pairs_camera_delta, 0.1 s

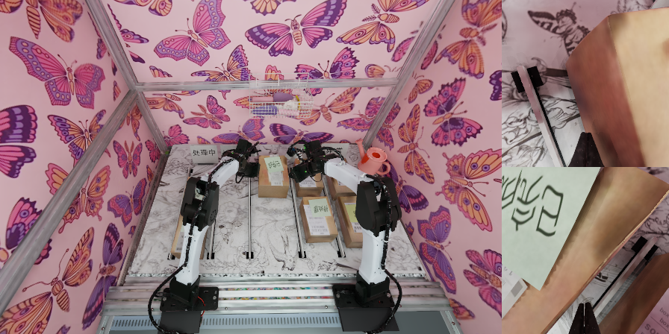R 188 39 983, -46 25 85, 75 -40 52, 0. L 22 32 1018, 43 26 87, 89 5 -46, 0. Camera 887, -1 -62 -78

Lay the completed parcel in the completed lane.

R: position x=-4 y=-2 z=+0 rotation rx=-1.1 ry=+2.1 rz=-0.8 | L: position x=+2 y=+4 z=+1 rotation rx=-5.7 ry=-7.9 rz=-4.5
